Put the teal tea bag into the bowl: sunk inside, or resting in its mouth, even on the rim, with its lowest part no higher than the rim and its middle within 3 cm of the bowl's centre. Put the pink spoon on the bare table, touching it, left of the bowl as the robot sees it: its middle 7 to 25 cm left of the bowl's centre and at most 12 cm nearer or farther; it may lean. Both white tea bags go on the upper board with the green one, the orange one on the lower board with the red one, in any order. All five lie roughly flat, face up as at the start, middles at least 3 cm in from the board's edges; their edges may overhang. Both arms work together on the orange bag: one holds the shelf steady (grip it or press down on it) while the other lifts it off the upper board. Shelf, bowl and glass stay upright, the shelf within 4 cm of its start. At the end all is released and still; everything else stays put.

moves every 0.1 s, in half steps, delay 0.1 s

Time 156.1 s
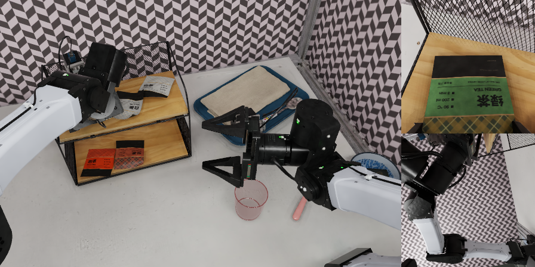C550 R498625351400501506500598481091 L434645389458570558584505554070

L499496502
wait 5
L499496502
L499496502
L500494500
L500494500502498499515
L500496500502500499515
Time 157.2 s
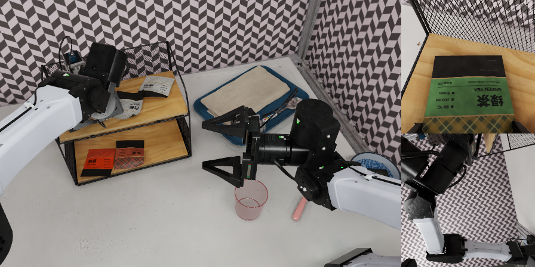C550 R498625351400501506500598481091 L434645390457570558584506554073

L500496500502500499509
hold
hold
hold
L505480518514500496500
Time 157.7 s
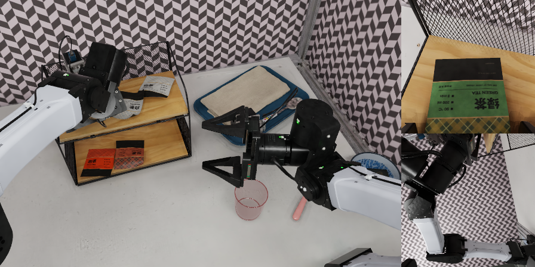C550 R498625351400501506500598481091 L434645390458569558584506554084

L513460537525500490500
L512452530523498492500
L510450515514498496500
L510432501505500497500
L514422487498502501500
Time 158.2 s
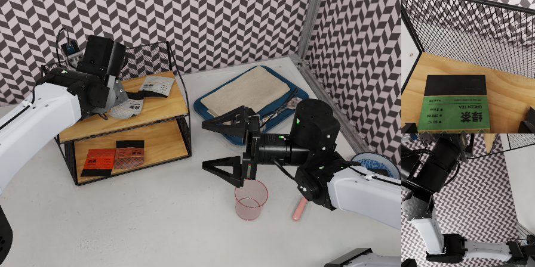C550 R498625351400501506500598481091 L435638394459565565584498555084

L526432468497510503500
L539454451495518505500
L546484425488526507500
L544478410490528507500
L539470403492530506500
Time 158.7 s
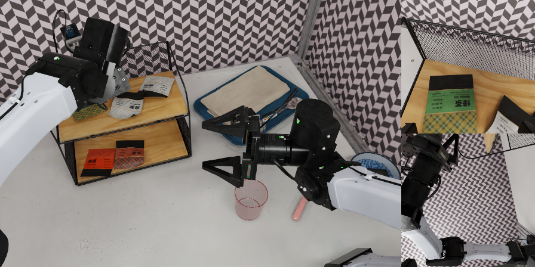C550 R498625351400501506500598481091 L440628389463564567587499549084

L528472429495522505500
L531476432495524503500
L536484429493524504500
L538490417491526504500
L535484435493522502500
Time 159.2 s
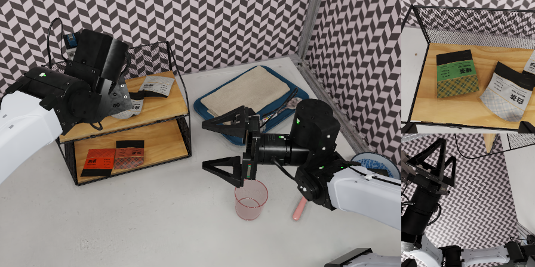C550 R498625351400501506500598481091 L445623375469564570592503538084

L527484441496520501500
L523490448494518500500
L523498446493518502500
L524494451494516500500
L522494456494514500500
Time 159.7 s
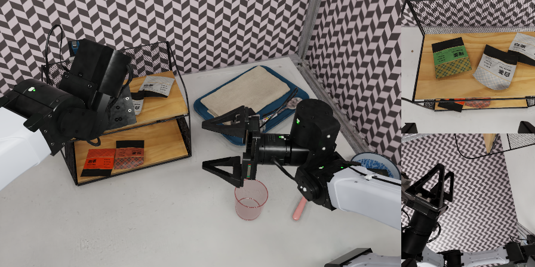C550 R498625351400501506500598481091 L449620366475564573595504530084

L514496464494512500500
L511500468494510500500
L512500470496510501500
L515498469496512499500
L515496469496512499500
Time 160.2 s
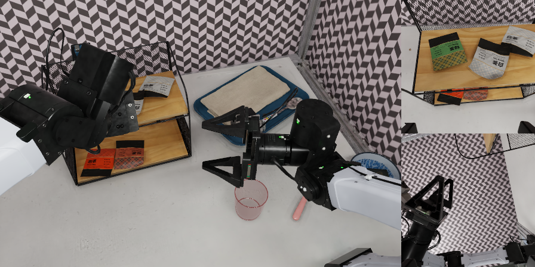C550 R498625351400501506500598481091 L451619362477564573596505526084

L512496470496510499500
L511498476496508499500
L508502479496508501500
L505504483494506500500
L505504483496506501500
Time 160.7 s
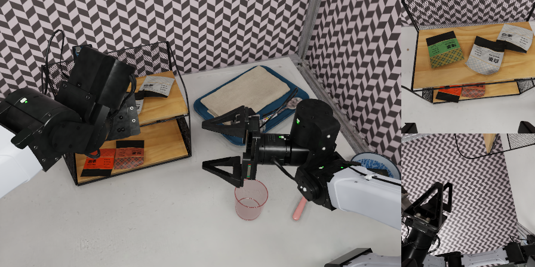C550 R498625351400501506500598481091 L453618360479564574597505524084

L504502485496506499500
L506500485496506499500
L506500487496506499500
L505500491
L504502495
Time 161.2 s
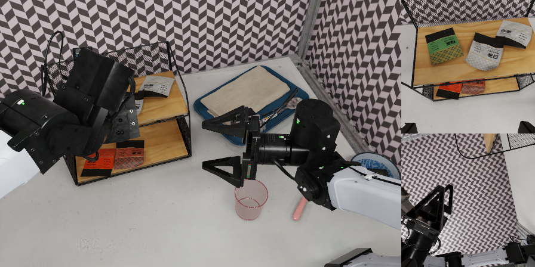C550 R498625351400501506500598481091 L453618358480565573597505522084

hold
hold
hold
hold
hold
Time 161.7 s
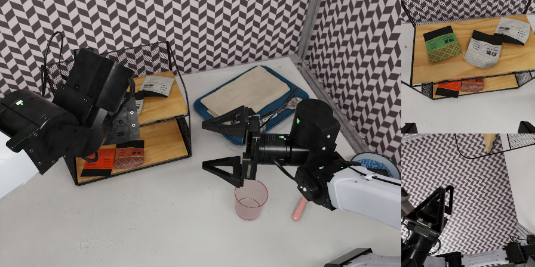C550 R498625351400501506500598481091 L453618357481566573598505521084

hold
hold
hold
hold
hold
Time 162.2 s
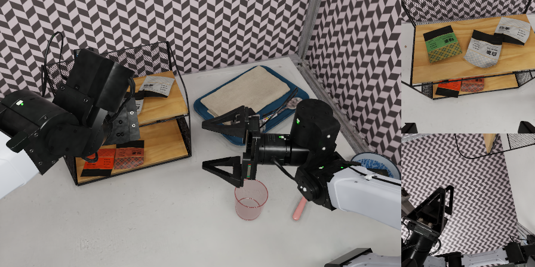C550 R498625351400501506500598481091 L453618357481566573598505521084

hold
hold
hold
hold
hold
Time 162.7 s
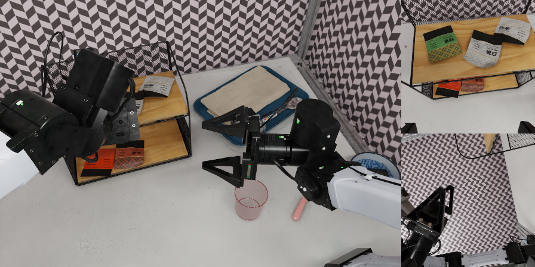C550 R498625351400501506500598481091 L453618357481566573598505521084

done
